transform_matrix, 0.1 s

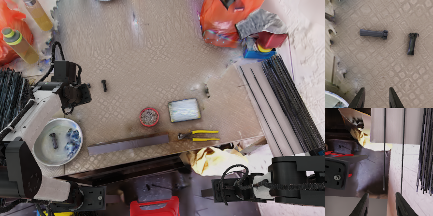R 17 -499 95, 31 7 -95, 21 -98 -1, 39. L 368 284 88, 37 4 -93, 25 -97 5, 34. Camera -13 -10 851, 39 -2 -92, -6 -100 0
right matrix: 0.927 0.208 0.312 0.017 0.194 -0.978 0.074 -0.499 0.321 -0.008 -0.947 0.095; gripper: 0.039
left matrix: 0.894 0.250 0.373 0.368 0.251 -0.967 0.044 0.284 0.372 0.054 -0.927 0.088; gripper: 0.034

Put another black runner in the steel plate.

right matrix: 0.927 0.208 0.312 0.017 0.194 -0.978 0.076 -0.499 0.321 -0.009 -0.947 0.095; gripper: 0.040
left matrix: 0.879 0.240 0.411 0.425 0.239 -0.969 0.056 0.246 0.412 0.049 -0.910 0.089; gripper: 0.035
